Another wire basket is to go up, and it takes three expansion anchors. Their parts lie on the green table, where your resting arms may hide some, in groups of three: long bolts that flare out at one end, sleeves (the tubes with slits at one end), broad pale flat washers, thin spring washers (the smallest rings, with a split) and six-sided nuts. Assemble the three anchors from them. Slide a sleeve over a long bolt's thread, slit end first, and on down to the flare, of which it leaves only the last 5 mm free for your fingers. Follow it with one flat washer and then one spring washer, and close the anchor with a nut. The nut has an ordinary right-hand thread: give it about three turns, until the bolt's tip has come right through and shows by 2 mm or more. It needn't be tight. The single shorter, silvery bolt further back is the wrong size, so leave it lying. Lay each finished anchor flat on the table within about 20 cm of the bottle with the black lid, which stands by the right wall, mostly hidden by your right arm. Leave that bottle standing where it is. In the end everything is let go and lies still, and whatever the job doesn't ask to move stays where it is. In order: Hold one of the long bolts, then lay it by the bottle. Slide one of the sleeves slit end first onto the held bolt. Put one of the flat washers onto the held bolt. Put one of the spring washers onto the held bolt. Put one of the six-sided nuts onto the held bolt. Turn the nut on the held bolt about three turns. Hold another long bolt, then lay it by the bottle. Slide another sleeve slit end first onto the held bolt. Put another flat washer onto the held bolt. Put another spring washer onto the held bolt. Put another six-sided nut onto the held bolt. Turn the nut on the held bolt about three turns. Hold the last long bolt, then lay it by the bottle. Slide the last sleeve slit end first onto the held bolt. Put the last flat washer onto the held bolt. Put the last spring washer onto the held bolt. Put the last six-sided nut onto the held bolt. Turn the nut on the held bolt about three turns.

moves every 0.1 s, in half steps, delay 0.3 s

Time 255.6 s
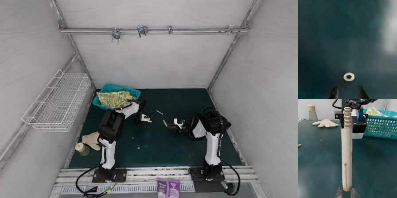C550 R532709358401509514514495599010 L479717367500600501502501400025

L500530497493500502500
L498528496493500502500
L499526494493502502500
L499526494493502502500
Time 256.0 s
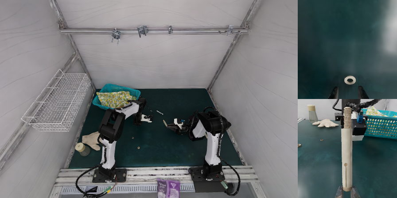C550 R532709358401509514514495599010 L479719367500600501502501400025

L499522494493502502500
L500514497
L501504498
hold
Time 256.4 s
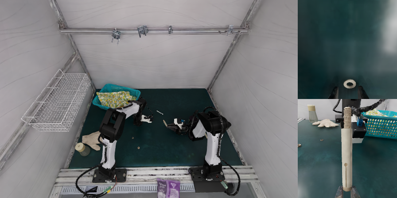C550 R532709358401509514514495599010 L479722367499600499502499400025

L503502500500500500475
L503502500500500500475
L501502498500500500487
L501502498498500499487
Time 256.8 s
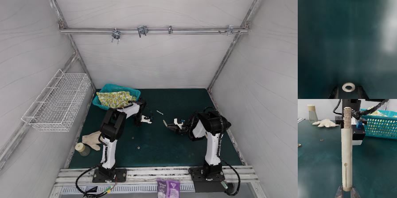C550 R532709358401509514514495599010 L479722367499600499502499400014

L501502498500500500487
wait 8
L511468496497490497490
L521434494495482493490
L536412491493468489490
L547400490493456486490
L555400481492448485490
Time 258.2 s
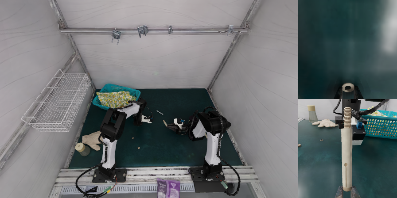C550 R532709358401509514514494599010 L479720366499600498505498400014

L559398473490446484490
L560396472488442483490
L559394473490442481490
L557390475490440481490
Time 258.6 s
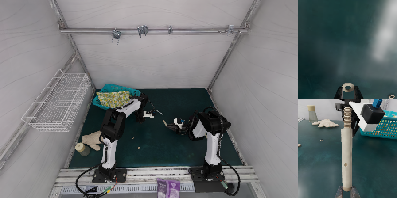C550 R532709358401509514514494599010 L486709367506600495525494403014

L559390473490440481490
L561392473491440480490
L563396471491440480490
L567408470490442481490
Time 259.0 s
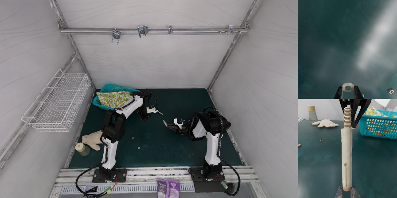C550 R532709358401509514514494599010 L495698365515599493550486414014

L573412472493440481490
L583428472494442479490
L581442474494444479490
L567448482497454482490
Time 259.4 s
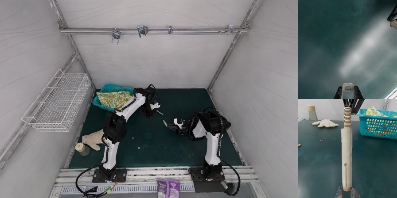C550 R532709358401509514514494599010 L506688362524597493572477434014

L558452493501460483490
L551454498504466483490
L550456500506470484490
L547456497507476485490
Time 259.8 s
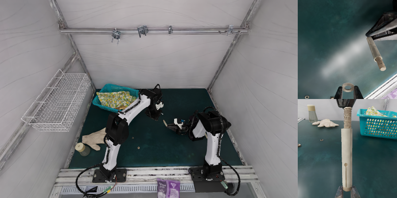C550 R532709358401509514514494599010 L514687358528596493582472450014

L538458498507482485490
L531464500509488486490
L524470502509492489490
L521476499508494491490
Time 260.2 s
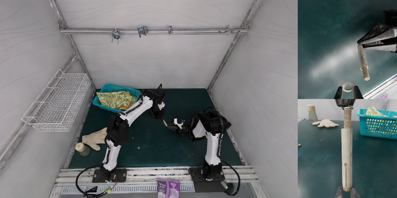C550 R532709358401509514514494599010 L519687357532595495587469461014

L519482495508498491490
L519484495506498492490
L515478497509500492490
L516470500509500492490
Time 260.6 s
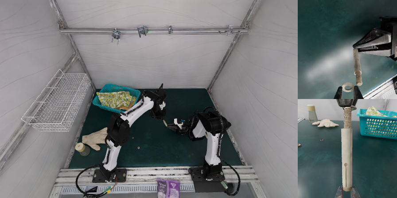C550 R532709358401509514514494599010 L521687358533594497587468463014

L516470500509500492490
L516468500509500492490
L514468499509500492490
L514468499509500492490
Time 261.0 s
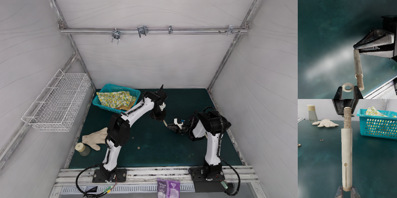C550 R532709358401509514514494599010 L521689357533594496588468464014

L514468499509500492490
L514470499508502491490
L514472499508502491490
R501504498 L513480500505502491490
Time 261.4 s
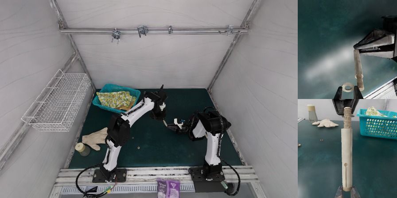C550 R532708358401509514514493599010 L522688357532595498588469464014

R501504498 L507492498
R501504498 L493506502
L486512504496496505490
L486512504496498505490
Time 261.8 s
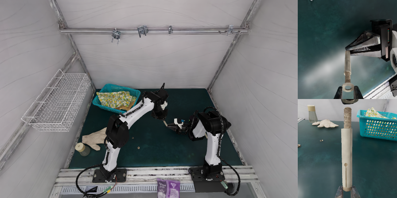C550 R532708358401509514514493599010 L525683357538592501585465461014

L489512501496498505490
L489512501496498505490
L489512501496498505490
L492510501
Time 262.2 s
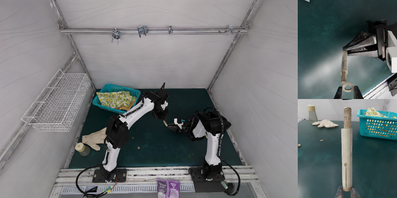C550 R532709358401509514514494599010 L525683357538592501585465461014

L494508501
L497508500
L500508500
L502506501
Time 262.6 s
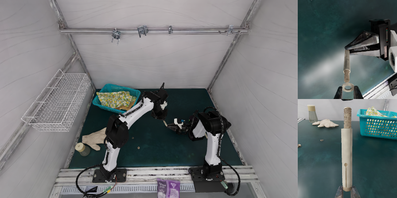C550 R532709358401509514514494599010 L524684357537593500586465462014

L502506501
L502506501
L502506501
L503508500
L503510497
L504510498
L507512501
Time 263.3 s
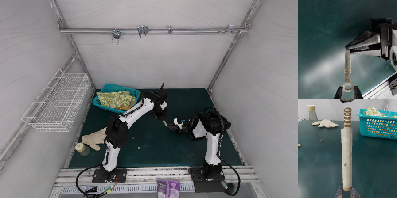C550 R532709358401509514514494599010 L524684356537593500586466462014

L507504504
L508502506
L506502505
L507500504
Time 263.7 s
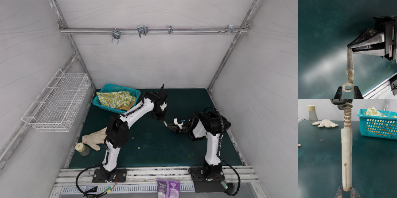C550 R532709358401509514514494599010 L524686356536593499587466463014

L506500502
L506500502
L505500504
hold
hold
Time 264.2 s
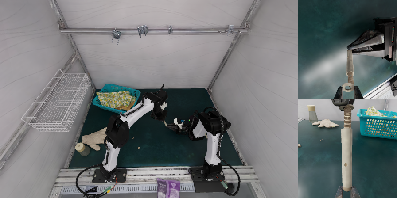C550 R532709358401509514514494599010 L524686356536593499586466463014

hold
hold
hold
L498498499
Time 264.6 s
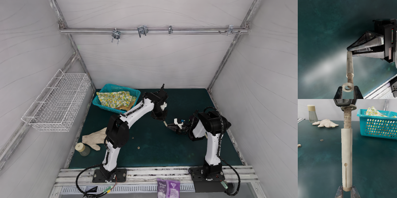C550 R532709358401509514514494599010 L524686357537593500586466463014

L498494499
L500494497
L504494495
L504496495
L504498495
L504498495
L504498495
L504498495
L504498495
L503498497
L503498497
L503498497
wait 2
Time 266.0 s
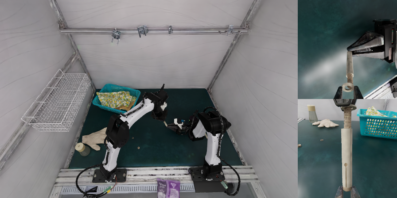C550 R533709358401509514514495599010 L524686357536593500587466463014

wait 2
L499500502
hold
L502504501
L503508503
L504512501
L504516501
L503514500
L503512500
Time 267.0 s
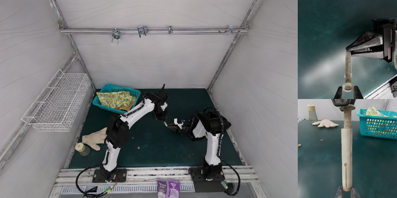C550 R533709358401509514514495599010 L525686357537593501586466463014

L503508500
L503508500
L501508498
L503510497
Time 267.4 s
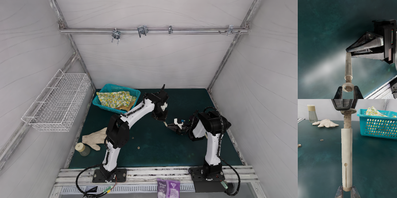C550 R533709358401509514514495599010 L525687357537593501586466463014

L501508498
L501508498
L501504498
hold
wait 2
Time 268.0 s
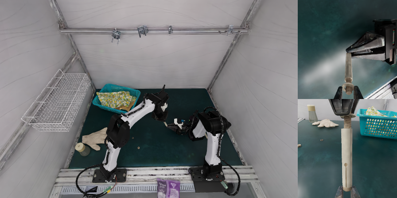C550 R533709358401509514514495599010 L525688357537593500586466463014

hold
L500498500502500501514
L500498500502500501511
L500498500500500500508
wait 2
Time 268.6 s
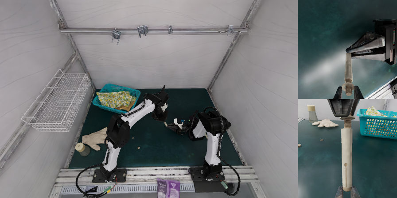C550 R533709358401509514514495599010 L526688356537593500586466463024

hold
L493488502
L489478501
L486470501
L486460504
L486452504
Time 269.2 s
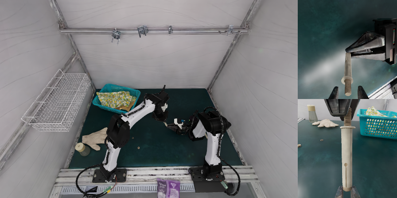C550 R533709358401509514514494599010 L525688356536593499587466463024

L483450504
L454464496503502503500
L428474487504504508500
L407480478504506511500
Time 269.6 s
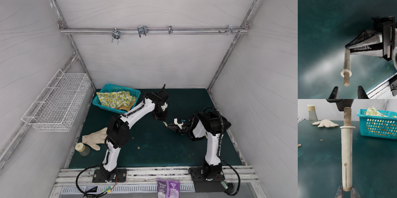C550 R533709358401509514514494599010 L524685356536593499587467463024

L401486475505506512500
L404496475507508514500
L408508476507510514500
L413522480507510514500
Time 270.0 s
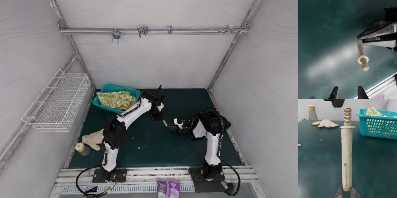C550 R533709358401509514514494599010 L512686352529596497589472463024

L416528485510510513500
L421528489511508512500
L427532491511510512500
L430536494511510512500
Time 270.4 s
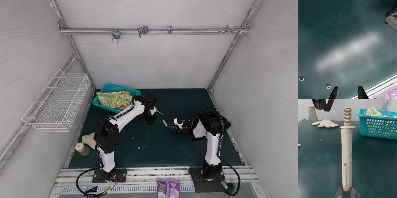C550 R533709358401509514514494599010 L500691348521598495590479461024

L431540495511510512500
L431542495511508512500
L431542495511508512500
L436540496511508512500
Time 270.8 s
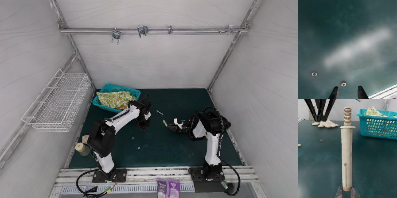C550 R533709358401509514514494599010 L489700344514599495589485458024

L453524503511508509500
L461518507511508506500
L465514508511506506500
L463514501508504506500
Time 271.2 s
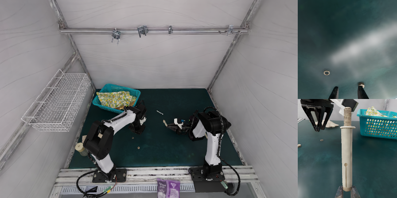C550 R533709358401509514514494599010 L479709341506600495589492455024

L466512500506504505500
L470506501507504504500
L475502502507504504500
L477500502507504504500
